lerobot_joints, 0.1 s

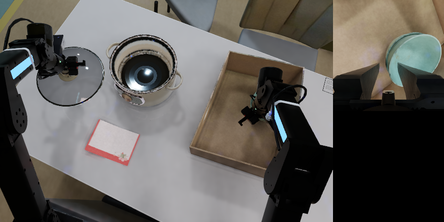R joints 8 149 117 -44 12 131, 532 -215 88, 19 -14 -97, 78 -59 24, 37. L joints 25 131 90 -29 5 4, 449 451 155, 30 12 -95, -35 94 0, 43. Camera 147 -7 919, 33 11 -94, 31 -95 0
{"right_j1.pos": 7.8, "right_j2.pos": 148.6, "right_j3.pos": 117.2, "right_j4.pos": -44.3, "right_j5.pos": 12.4, "right_j6.pos": 131.1, "right_grip.pos": 44, "left_j1.pos": 25.2, "left_j2.pos": 131.5, "left_j3.pos": 90.0, "left_j4.pos": -28.8, "left_j5.pos": 4.9, "left_j6.pos": 3.5, "left_grip.pos": 51}

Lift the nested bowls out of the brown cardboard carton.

{"right_j1.pos": 7.6, "right_j2.pos": 151.2, "right_j3.pos": 118.0, "right_j4.pos": -43.6, "right_j5.pos": 12.2, "right_j6.pos": 130.9, "right_grip.pos": 45, "left_j1.pos": 24.7, "left_j2.pos": 136.4, "left_j3.pos": 88.2, "left_j4.pos": -22.2, "left_j5.pos": 4.3, "left_j6.pos": 0.6, "left_grip.pos": 0}
